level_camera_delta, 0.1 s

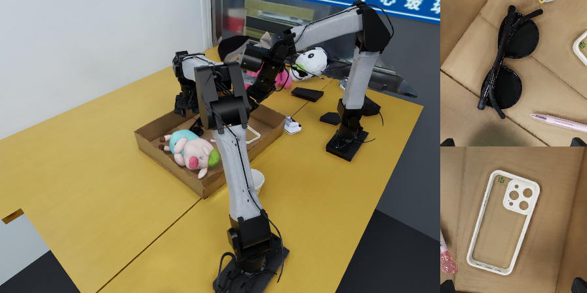R 121 524 825, -25 95 18, 57 0 82, 94. L -78 540 787, 6 93 37, 99 -2 -10, 88. Camera 651, 0 66 75, 100 -1 0

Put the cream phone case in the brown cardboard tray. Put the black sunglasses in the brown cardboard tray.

R543440491501477501501 L513427455503474501505
